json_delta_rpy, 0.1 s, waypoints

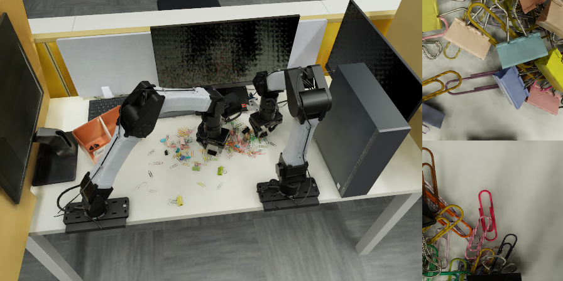R 251 -284 31, 0 0 -100, 34 -94 0, 58. L 202 -86 24, 1 -1 -100, -47 -88 1, 57. Camera -559 16 977, 64 -8 -76, -12 -99 0

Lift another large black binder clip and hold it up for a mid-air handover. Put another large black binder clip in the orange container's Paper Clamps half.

{"right": {"position": {"x": 4.6, "y": 0.5, "z": -5.6}, "rotation": {"roll": 0.1, "pitch": -1.0, "yaw": 0.4}}, "left": {"position": {"x": -2.9, "y": 3.0, "z": -7.0}, "rotation": {"roll": 0.9, "pitch": 0.5, "yaw": 0.2}}}
